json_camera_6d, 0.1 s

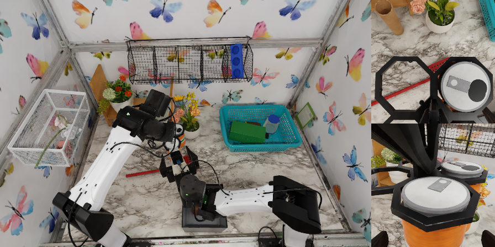R -38 111 758, -30 -72 63, 95 -30 11, 90. L -72 36 741, 20 17 97, 97 11 -22, 7. Camera 886, -1 -65 -76
{"right": {"position": [-0.038, 0.111, 0.758], "rotation": [-0.104, -0.627, -0.772, 0.948, -0.297, 0.114], "gripper": 0.090}, "left": {"position": [-0.072, 0.036, 0.741], "rotation": [0.146, -0.979, 0.140, 0.969, 0.113, -0.217], "gripper": 0.007}}

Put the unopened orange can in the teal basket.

{"right": {"position": [-0.041, 0.104, 0.763], "rotation": [-0.105, -0.627, -0.772, 0.946, -0.303, 0.117], "gripper": 0.089}, "left": {"position": [-0.072, 0.036, 0.741], "rotation": [0.146, -0.979, 0.140, 0.969, 0.113, -0.218], "gripper": 0.000}}
